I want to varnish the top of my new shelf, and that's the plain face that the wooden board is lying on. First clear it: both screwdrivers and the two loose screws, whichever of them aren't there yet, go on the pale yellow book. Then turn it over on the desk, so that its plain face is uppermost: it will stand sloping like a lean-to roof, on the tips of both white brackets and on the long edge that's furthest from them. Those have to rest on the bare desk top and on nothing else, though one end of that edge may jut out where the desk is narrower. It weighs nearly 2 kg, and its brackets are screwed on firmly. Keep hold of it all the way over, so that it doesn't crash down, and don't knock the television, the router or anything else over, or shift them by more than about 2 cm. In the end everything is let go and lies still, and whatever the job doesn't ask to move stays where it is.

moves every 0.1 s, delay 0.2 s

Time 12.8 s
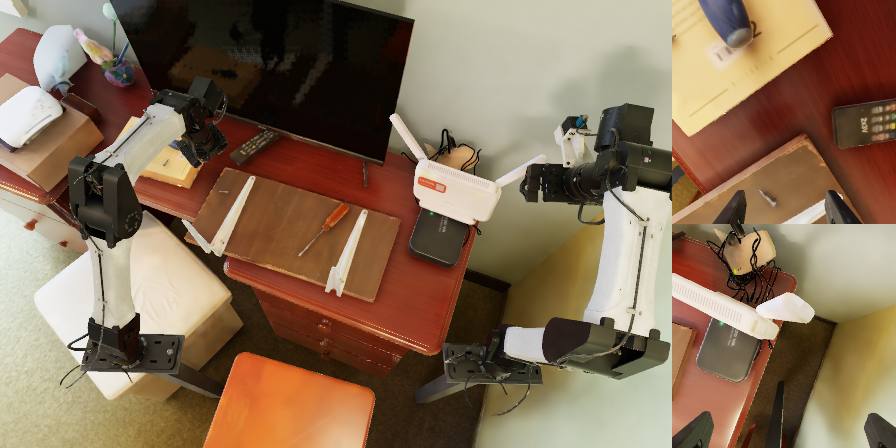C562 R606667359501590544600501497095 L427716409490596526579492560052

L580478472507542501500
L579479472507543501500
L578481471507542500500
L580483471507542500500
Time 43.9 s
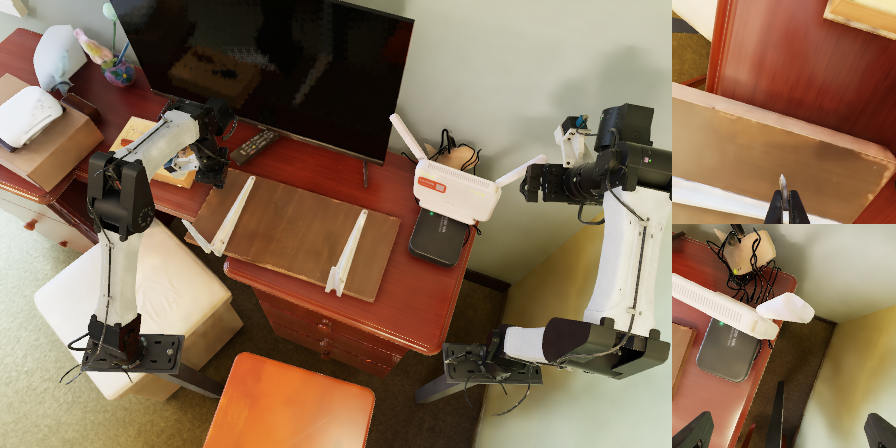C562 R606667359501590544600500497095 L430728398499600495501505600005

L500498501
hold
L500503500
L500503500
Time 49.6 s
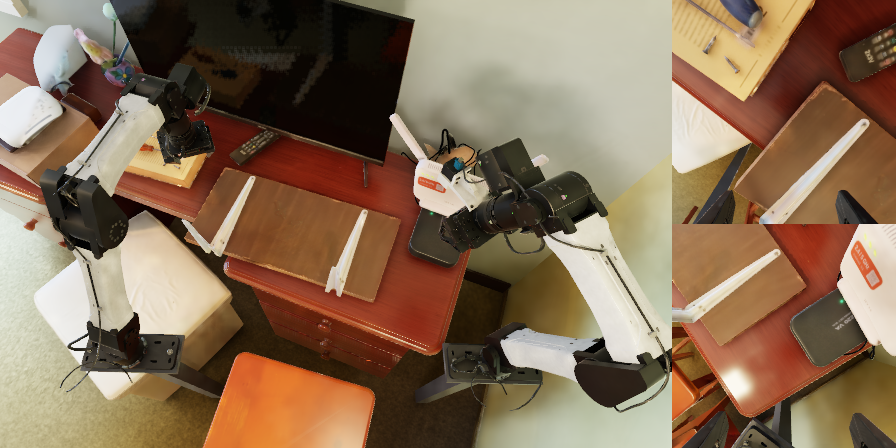C562 R559675341476592530580501561077 L423697396492598520595502530068

R443514481500480500500 L517474426505538498500
R442515483501480500500 L506478429506534496500
R441516483502481500500 L497487441505525496500
R440516484503482501500 L495492452505518495500
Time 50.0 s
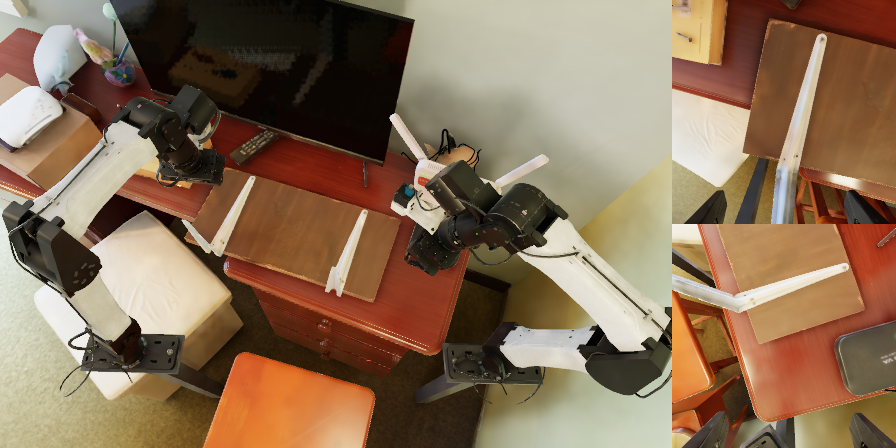C562 R540678332468592521560502580077 L432689373499597524599504489075

R442516487503484501500 L497496466504510495500
R443516490503486502500 L497498472502506496500
R453511495504489502500 L500496483502503496500
R460505498505492504500 L502496491502502496500
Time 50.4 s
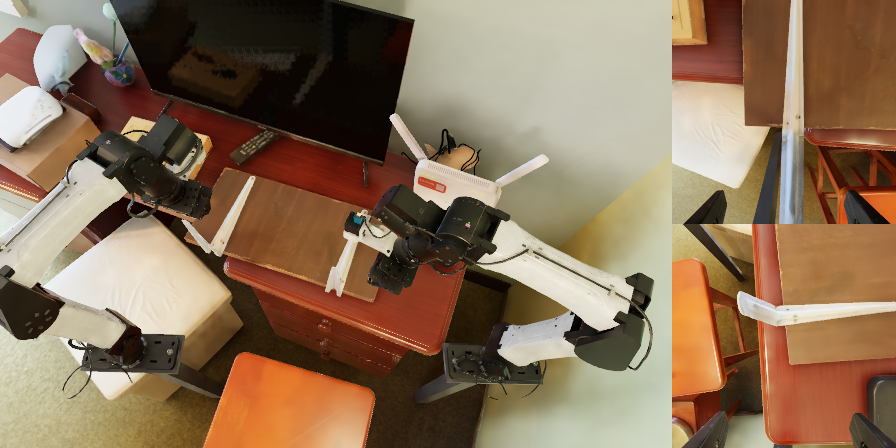C562 R521685324465593514541502591077 L429688357504596526596504472075

R474498502505495504500 L502497494502501496500
R485495504504497503500 L502497495501501496500
R491494504503499502500 L502496495502501496500
R494496503502499501500 L502495496502501496500
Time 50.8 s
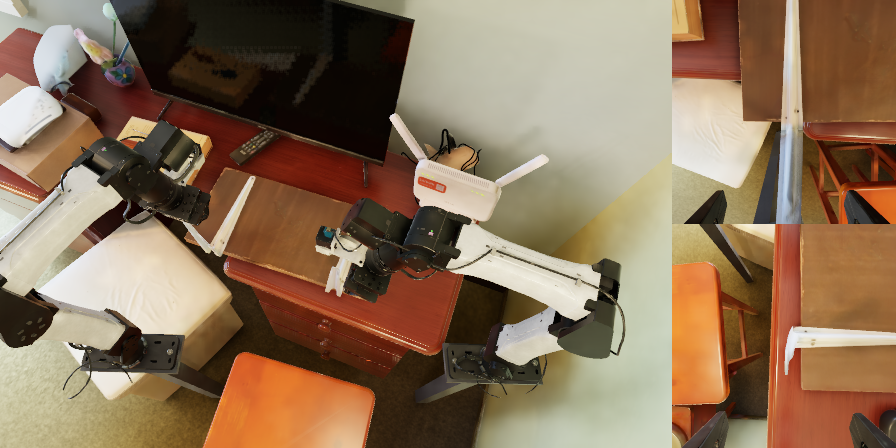C562 R511689322463592512533501594077 L429688355505596526595504470075

R495498503 L502496496502501496500
R495499502 L502497498501500497500
R496499502
R497499501
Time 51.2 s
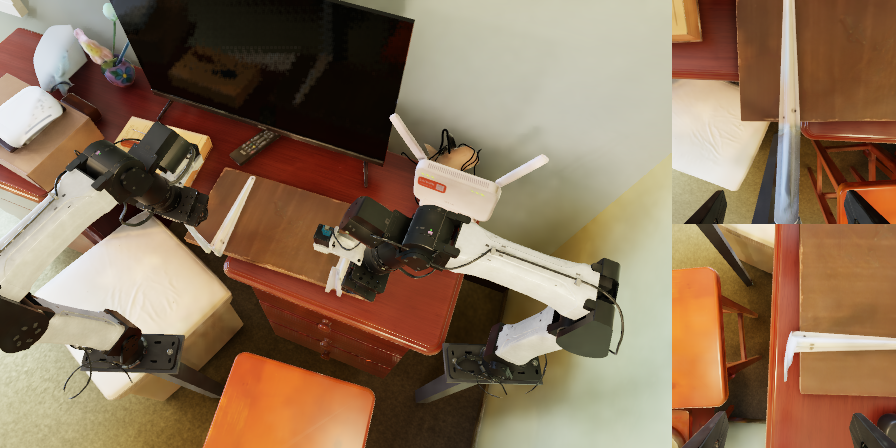C562 R510688323462592513533500595077 L429687354507596528595501470075

R498498500
hold
hold
hold
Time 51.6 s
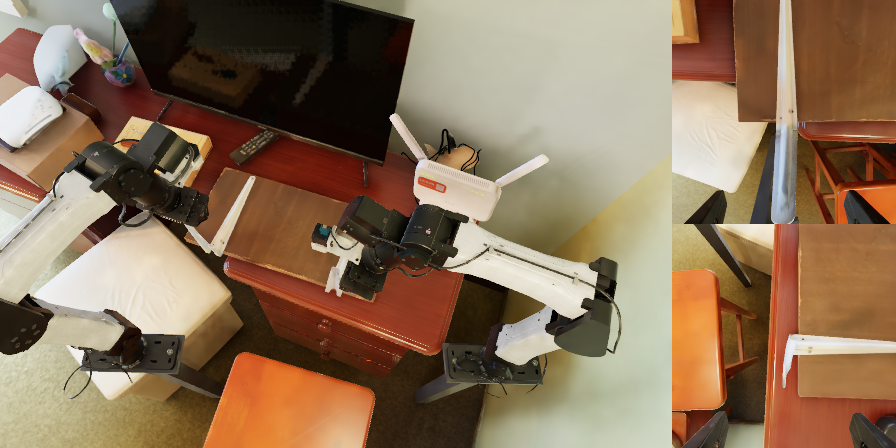C562 R509687323462592514532499595077 L429687354509596528595500469075

hold
R497508501500500500493 L499509498500500500495
R493515502500500500493 L498516496500500500495
R489524504500500500489 L497525494500500500489
R487533504500500499492 L499525494501500499491
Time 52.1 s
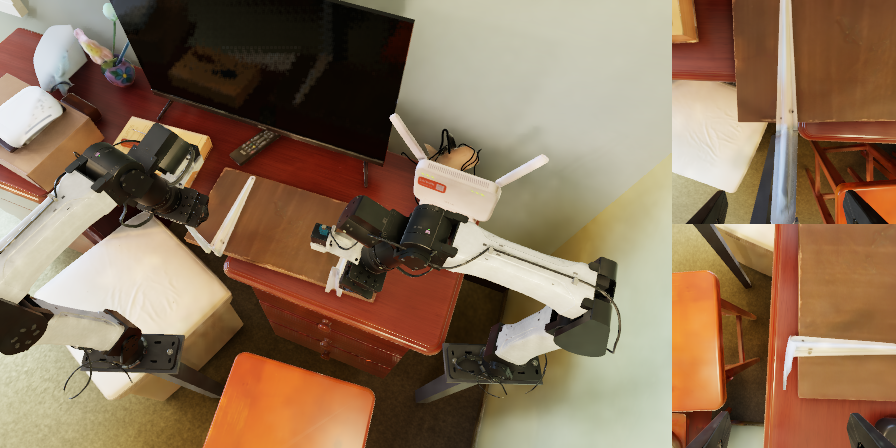C562 R509687324461591514532499595072 L429689353508596527595501469073

R488531504500500499486 L500521496503500498485
R489525504500500500489 L502516499503500498489
R492515503500501501486 L503507502504500498487
R496511502500501501491 L503502503503499498492
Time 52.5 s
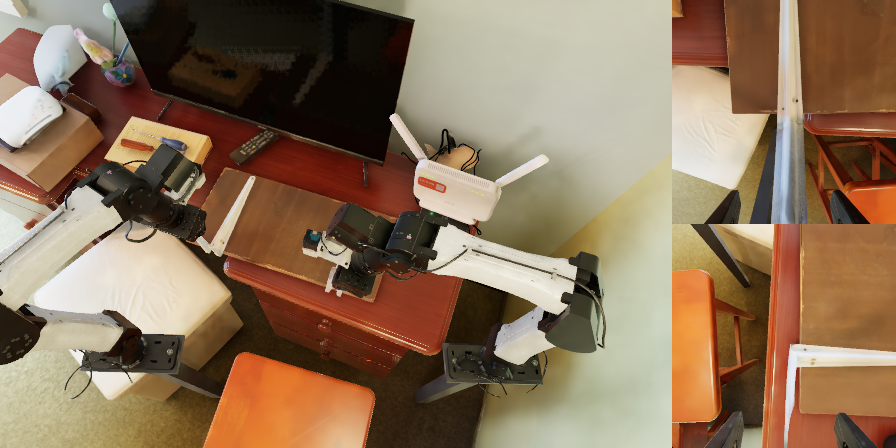C562 R505695325462592514531499595055 L427698350507597525595501469055

R499509501500501500460 L502499503503499498460
R502509500499501499460 L501498502502499499460
R503508499499501499475 L500498501502499499474
R503508499499501498494 L500498501502499499479
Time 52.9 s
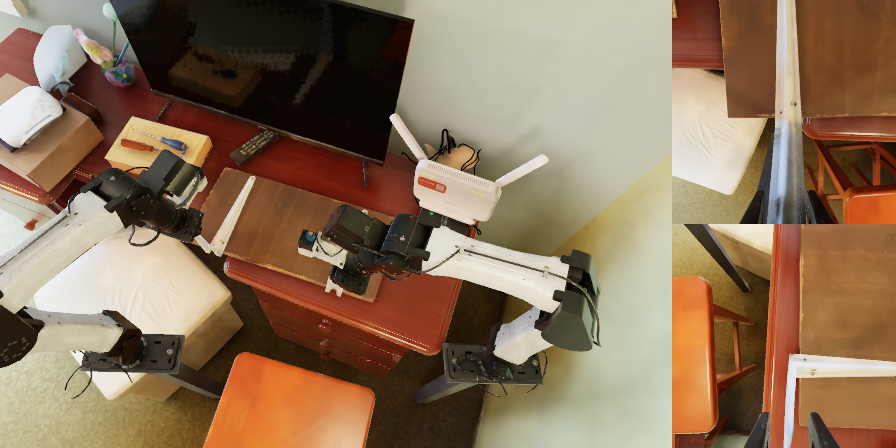C562 R503697326461591515532498595016 L428700350508596526595501469025

R503508499499501498494 L500498501502499499479
R503508499498501499494 L500498501501499500479
R504506501 L500496502
R504503502497500499494 L501494503499499500490
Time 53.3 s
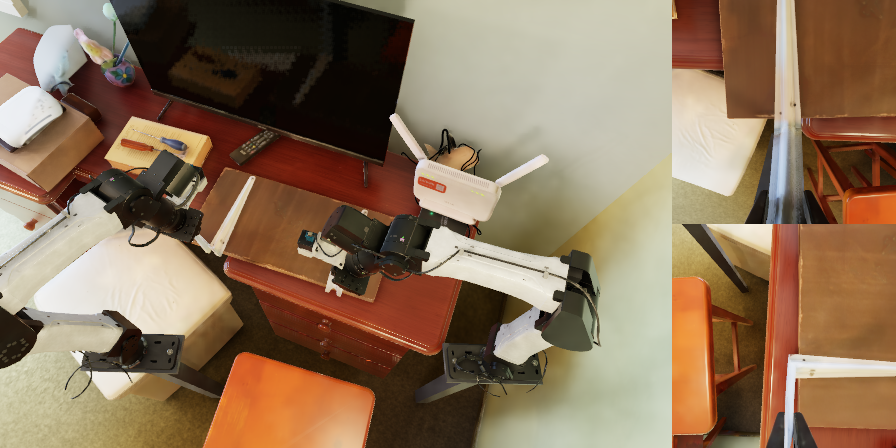C562 R503697326461591515532498595006 L428700350508596527595500469022

R504501502496500500494 L501491505498499501490
R504499502495500500494 L502489506
R504499502495500500494 L502490505
R503499501495500500494 L502490505
R503500500495500500494 L501490505
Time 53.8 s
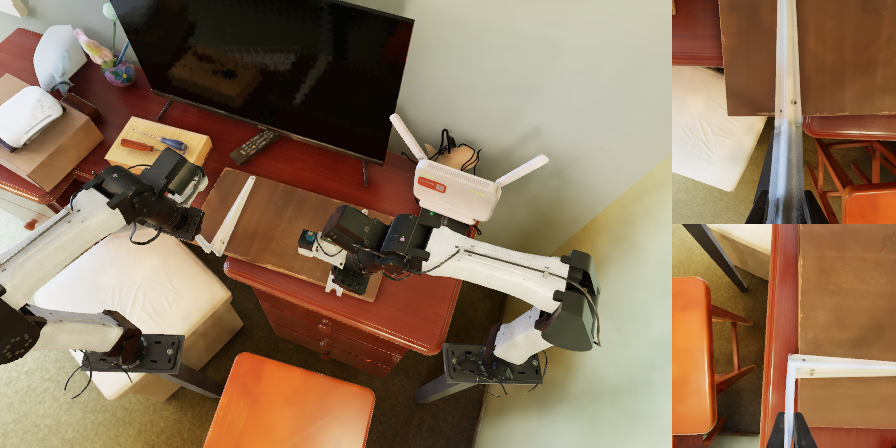C562 R503697326461591515532498595006 L428700350507597525595501469022

R503500500495500500494 L501490505
R503500500495500500494 L501490505
R503500500495500500494 L502490505
R502500499496500500494 L502491504
R501502498496500500494 L501492503
